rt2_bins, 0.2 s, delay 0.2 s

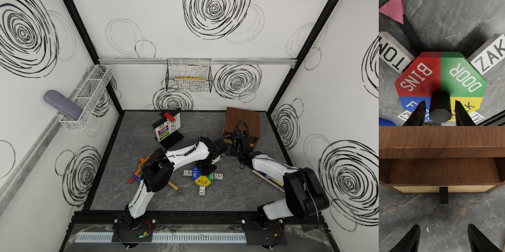R 364 -251 83, 69 -16 -71, -23 -97 0, 60. L 228 -36 69, 0 0 -100, -78 -62 0, 40. Camera -137 52 894, 64 -1 -77, 0 -100 1

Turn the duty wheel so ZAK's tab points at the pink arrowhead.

0 128 128 128 128 128 128 93 128 128 128 128 128 128 205
